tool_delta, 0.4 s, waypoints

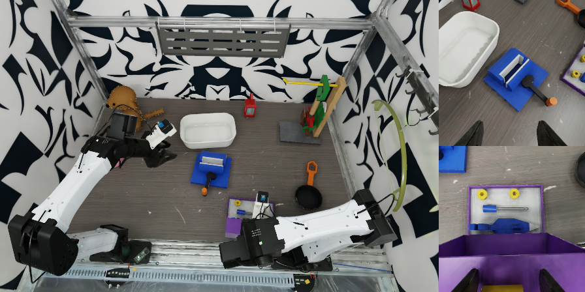R 115 746 221, 9 84 54, 99 -2 -14, 53. L -163 690 455, 66 66 36, 49 -1 -87, 50. Camera 925, 0 82 57, 100 0 0

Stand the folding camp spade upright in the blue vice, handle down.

R584496516506493487501 L500500500500500500499
